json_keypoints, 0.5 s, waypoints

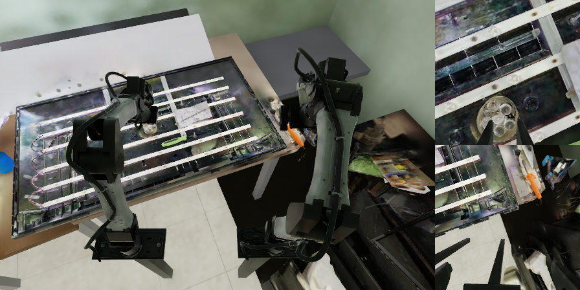R 273 -275 296, 43 0 -90, 2 -100 1, 92. L 466 217 66, 46 -6 -89, -8 -100 2, 20. Camera -171 -22 881, 53 -3 -85, -1 -100 2
{"right": {"points": [221.3, -274.1, 404.7, 272.1, -218.6, 295.8, 274.0, -330.4, 297.1]}, "left": {"points": [410.9, 224.5, 172.9, 464.3, 197.3, 67.0, 467.6, 237.6, 66.0]}}

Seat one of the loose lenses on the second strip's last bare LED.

{"right": {"points": [221.3, -274.1, 404.8, 272.3, -218.6, 295.9, 274.1, -330.4, 297.2]}, "left": {"points": [404.7, 229.2, 161.7, 456.2, 203.7, 54.3, 457.6, 245.4, 53.1]}}
